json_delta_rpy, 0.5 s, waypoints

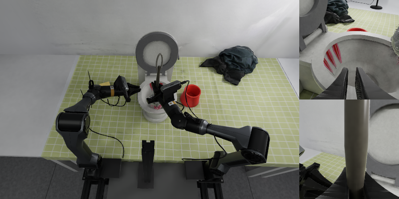R 302 5 325, 88 46 -6, 46 -89 0, 9. L 354 89 214, 31 -91 -28, -94 -33 3, 9. Camera -173 29 934, 54 0 -84, 1 -100 1

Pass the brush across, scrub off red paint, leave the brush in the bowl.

{"right": {"position": {"x": 6.8, "y": -18.4, "z": 34.9}, "rotation": {"roll": -1.1, "pitch": -3.0, "yaw": 0.1}, "grip": 0.00}, "left": {"position": {"x": -45.7, "y": -50.3, "z": 159.7}, "rotation": {"roll": -10.8, "pitch": -7.9, "yaw": -1.0}, "grip": 0.29}}
